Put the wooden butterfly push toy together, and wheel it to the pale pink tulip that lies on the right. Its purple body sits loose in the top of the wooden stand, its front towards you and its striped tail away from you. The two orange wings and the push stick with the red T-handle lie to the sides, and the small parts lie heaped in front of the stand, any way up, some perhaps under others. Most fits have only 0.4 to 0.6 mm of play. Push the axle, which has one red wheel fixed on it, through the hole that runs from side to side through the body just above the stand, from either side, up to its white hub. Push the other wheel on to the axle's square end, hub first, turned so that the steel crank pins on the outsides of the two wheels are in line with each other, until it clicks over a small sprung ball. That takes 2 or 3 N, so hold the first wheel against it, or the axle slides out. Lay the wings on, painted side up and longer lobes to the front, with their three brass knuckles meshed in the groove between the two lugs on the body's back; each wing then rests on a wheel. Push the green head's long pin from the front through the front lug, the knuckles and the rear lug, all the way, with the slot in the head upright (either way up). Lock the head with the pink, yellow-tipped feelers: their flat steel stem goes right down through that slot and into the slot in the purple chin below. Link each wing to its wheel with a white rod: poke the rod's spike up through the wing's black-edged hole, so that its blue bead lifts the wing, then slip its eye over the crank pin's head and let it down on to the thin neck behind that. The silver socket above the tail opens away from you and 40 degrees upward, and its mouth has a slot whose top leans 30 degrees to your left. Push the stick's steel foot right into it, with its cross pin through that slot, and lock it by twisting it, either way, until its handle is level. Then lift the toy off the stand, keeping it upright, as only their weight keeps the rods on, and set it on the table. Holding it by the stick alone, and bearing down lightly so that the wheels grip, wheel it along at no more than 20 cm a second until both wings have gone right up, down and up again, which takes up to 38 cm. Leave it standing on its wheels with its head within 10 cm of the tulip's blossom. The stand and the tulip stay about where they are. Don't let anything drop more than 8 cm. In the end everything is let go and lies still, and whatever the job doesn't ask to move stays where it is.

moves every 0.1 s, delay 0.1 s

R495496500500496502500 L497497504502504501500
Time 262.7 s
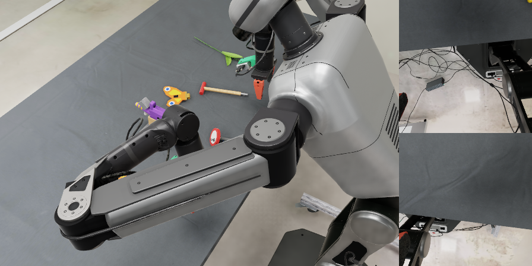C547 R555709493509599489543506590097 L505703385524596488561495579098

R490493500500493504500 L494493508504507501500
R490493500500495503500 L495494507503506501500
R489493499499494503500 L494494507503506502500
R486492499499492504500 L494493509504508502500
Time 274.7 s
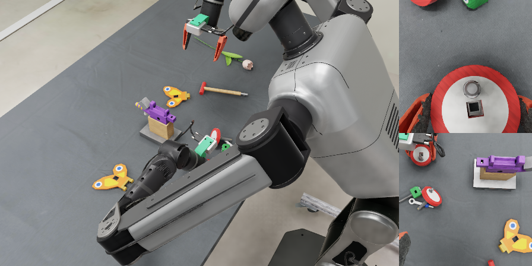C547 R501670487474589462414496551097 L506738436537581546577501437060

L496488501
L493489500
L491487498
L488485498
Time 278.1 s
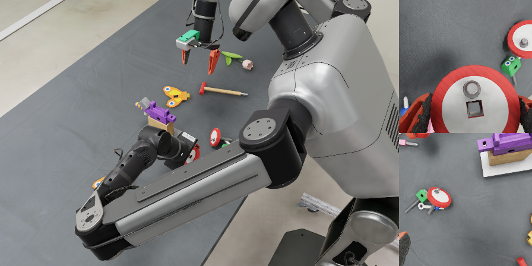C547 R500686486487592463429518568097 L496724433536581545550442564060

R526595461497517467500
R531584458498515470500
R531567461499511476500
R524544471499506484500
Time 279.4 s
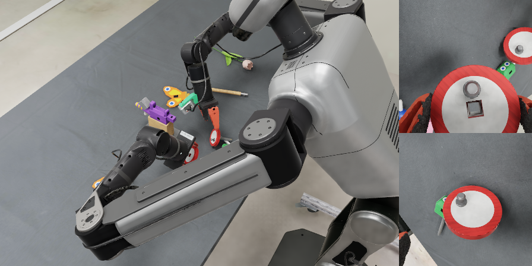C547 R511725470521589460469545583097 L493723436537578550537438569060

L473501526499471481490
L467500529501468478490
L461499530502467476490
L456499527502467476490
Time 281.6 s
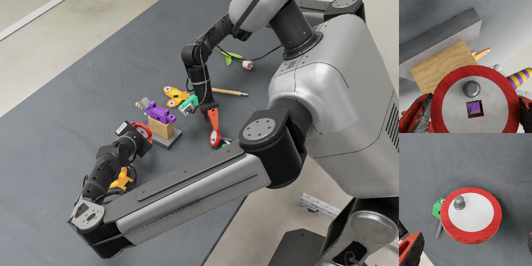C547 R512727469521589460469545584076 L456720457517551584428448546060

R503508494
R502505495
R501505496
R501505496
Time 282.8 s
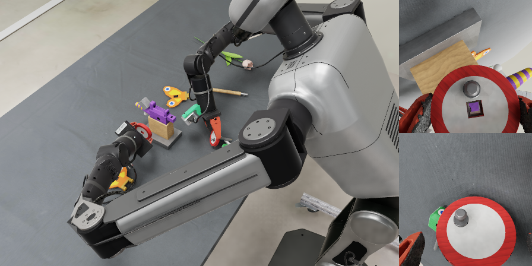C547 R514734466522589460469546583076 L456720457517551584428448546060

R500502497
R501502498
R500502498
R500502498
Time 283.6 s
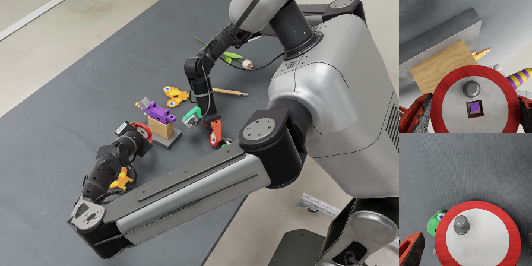C547 R514735465522589460469546583076 L456720457517551584428448546060

R500503498
R500503498
R500501498500500500460
R500500498500500500460
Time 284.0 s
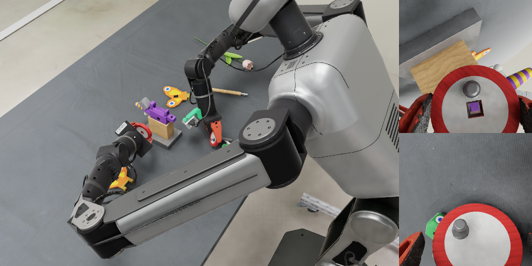C547 R514736465522589460469546584063 L456720457517551584428448546060

R500500499499500500460
R500500499499500500460
R500500500500500500460
R500500499500500500460
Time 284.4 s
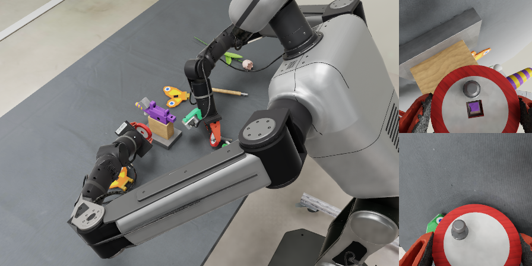C547 R514736464522589460469546584059 L456720457517551584428448546060

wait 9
R500494500
R500488500
R499483501
R498481502
R497482507
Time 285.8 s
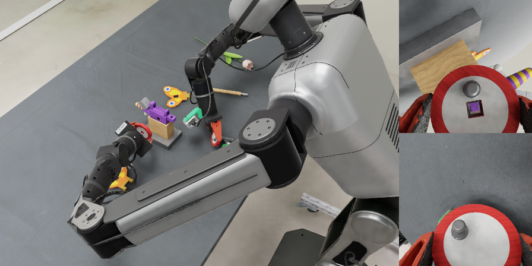C547 R515733463523588459470547583059 L456720457517551584428448546060

R498483511
R498484513
R498484515
R499484514
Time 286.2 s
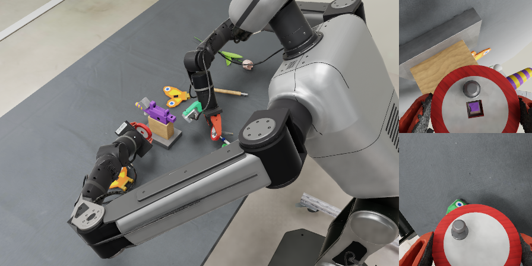C547 R515727465523588459470547583059 L456720457517551584428448546060

R499484514
R499486513
R498488514
R499488516
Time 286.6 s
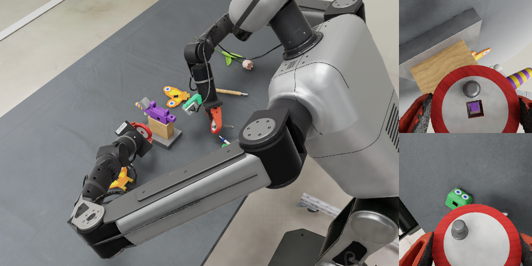C547 R515724468523588459470547583059 L456720457517551584428448546060

R499488517
R499488518
R499488518
R499488518
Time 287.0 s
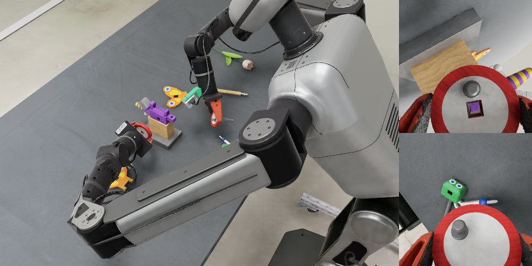C547 R515720473523588459469547583059 L456720457517551584428448546060

R499488518
R499487518
R499487518
R499488518
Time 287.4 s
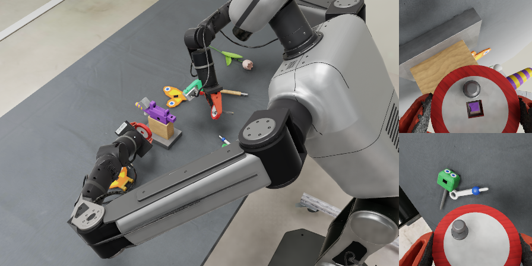C547 R515717477523588459469547583059 L456720457517551584428448546060

R499490515
R499493510506520491490
R499495506511540482490
R498497505512546480490
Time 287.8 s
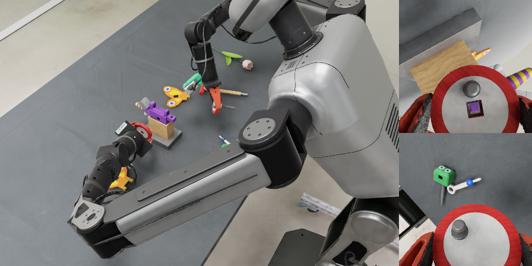C547 R515714480523588459491544589059 L456720457517551584428448546060

R499498505512546480490
R499498505512547479490
R500498504512546479490
R500498503507526488490
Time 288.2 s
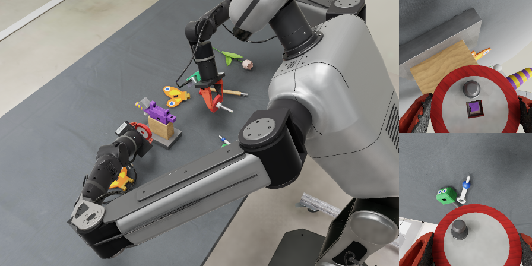C547 R515714481523588459569515571059 L456720457517551584428448546060

R500498503502506497490
R500498503
R500498502
R500498502
R500498502
R500498502
R500498502
hold
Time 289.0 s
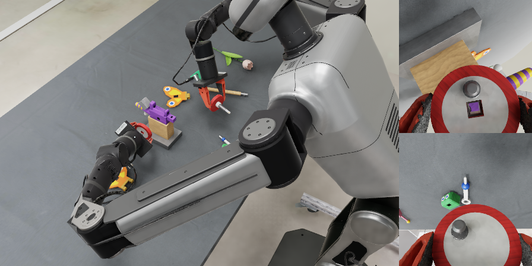C547 R515714481523588459573512567059 L456720457517551584428448546060

hold
hold
R498501500500503499490
R492503502501510494490
R484505503501520488490
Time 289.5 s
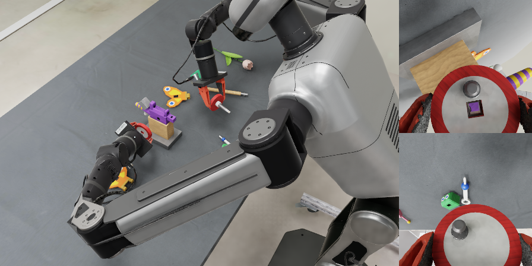C547 R515713482523588459575511565059 L456720457517551584428448546060

R476508504501528483490
R470510502500533479490
R467511502499536475490
R466512502499538473490
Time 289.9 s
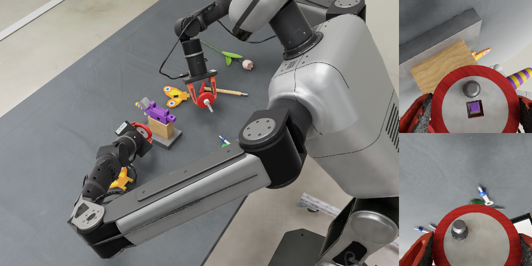C547 R503715486525582448596483521059 L456720457517551584428448546060

R465512502499539472490
R466512501498537473490
R470511501498533475490
R475509500498527479490
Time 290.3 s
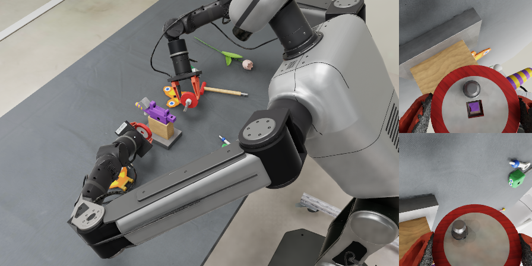C547 R489718490522572434581449471059 L456720457517551584428448546060

R481507499498520484490
R489506497498512490490
R496504495499505495490
R500503495
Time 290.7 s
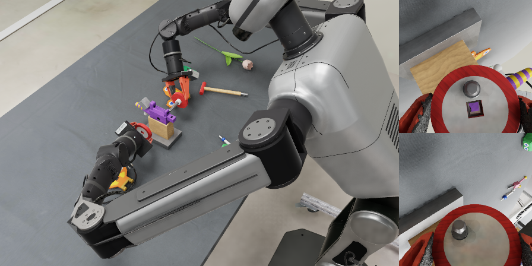C547 R484720490519567429565437458059 L456720457517551584428448546060

R501503496
R501503497
R501503497
R500502497
R500501498
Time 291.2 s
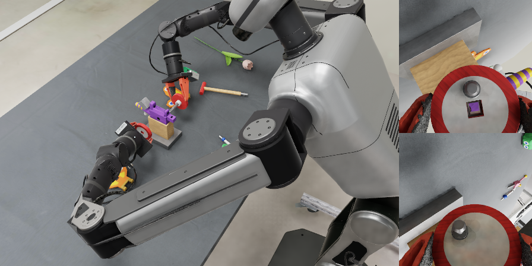C547 R484720490519567428565437458059 L456720457517551584428448546060

hold
hold
L497499495
L491495485
L485492477
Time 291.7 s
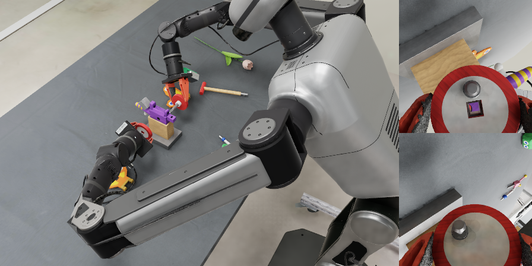C547 R484720489519567428565436458059 L457720456519551584429448547060

L482492476
L487495487
L494498496
L499498500
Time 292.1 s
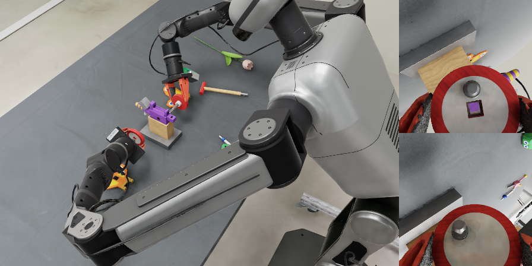C547 R484720489519567428565436458059 L452718450517551584428448546060

hold
hold
L499498500
hold
hold
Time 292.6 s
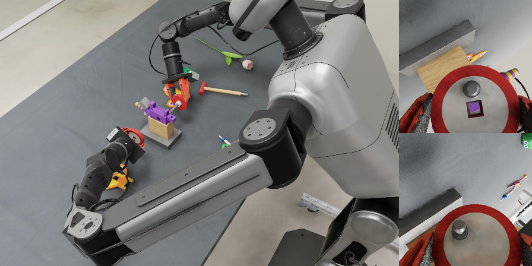C547 R484720489519567428565436458059 L451718450517551584428448546060

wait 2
R496498500
R492495499502499499490
R490493498502499498490
R489492496503498499490
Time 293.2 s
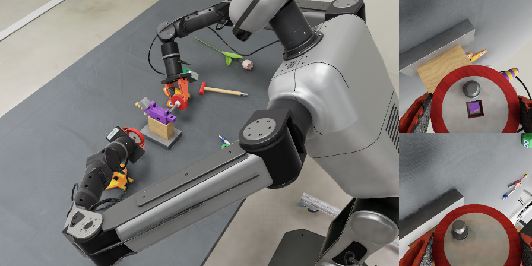C547 R483720489521567429563435457059 L451718450517551584428448546060

R491493498
R495495499
R498497501
R499498502
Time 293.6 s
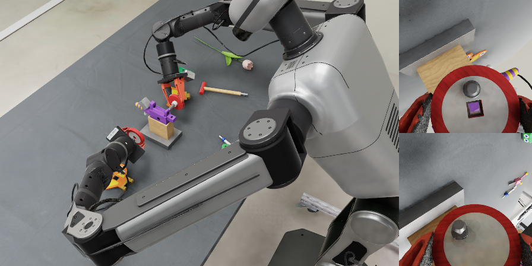C547 R481719488522568430563436457059 L451718450517551584428448546060

R499498502
R499498502
R499498501
R499499501
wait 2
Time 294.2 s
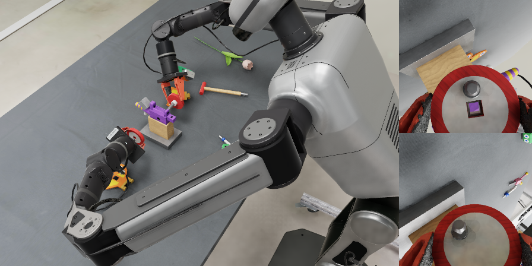C547 R481719489522569431564436457059 L451718450517551584428448546060

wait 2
R502497503501501499490
R503495506502501498490
R504494508503500498490
R504494508504501498490
R503496506
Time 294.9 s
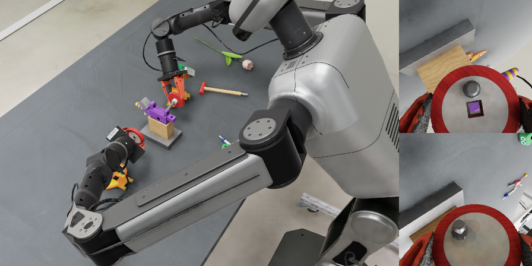C547 R482717490523571433561436454059 L451718450517551584428448546060

R502497504
R501500502
hold
hold
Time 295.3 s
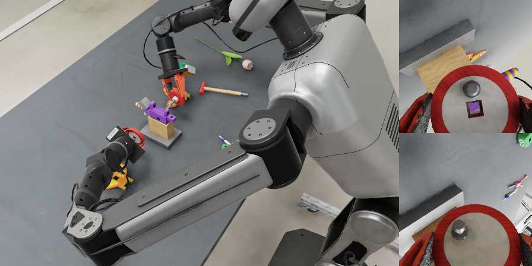C547 R482716490523571434561436453059 L451718450517551584428448546060

R500499500
R498499500500500499490
R497499499
R496498499501499499490
R497498497
R496498497
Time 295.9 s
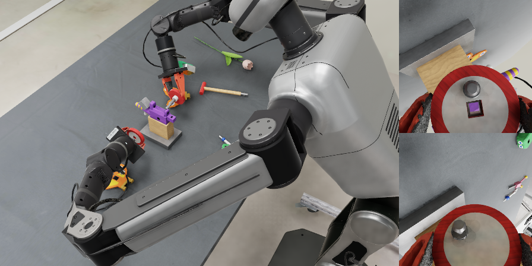C547 R482716491524571434560436453059 L451718450517551584428448546060

R497498498501500500490
R497498498
R497498498501499499490
R497499498
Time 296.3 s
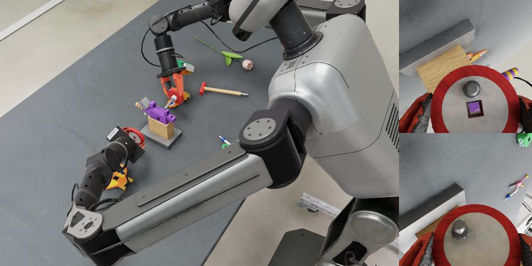C547 R481715491525572435560436452059 L451718450517551584428448546060

R496499497
R497499497
R497499498501500500490
R497499498
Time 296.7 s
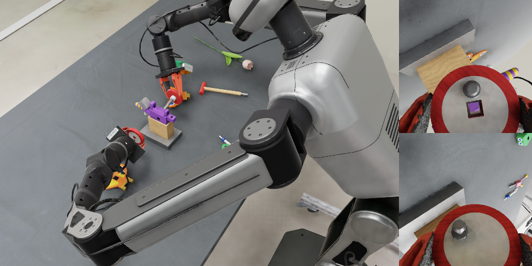C547 R480715490526572436560436452059 L451718450517551584428448546060

R497498498
R498499498501499499490
R498499499
R498500498
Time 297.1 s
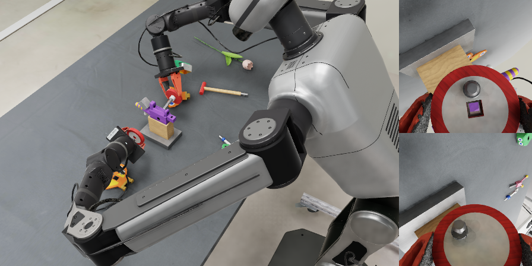C547 R479715490527573437560436452059 L451718450517551584428448546060

R499500498
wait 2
R499501500499500501490
R499502499498500502490
R500503500
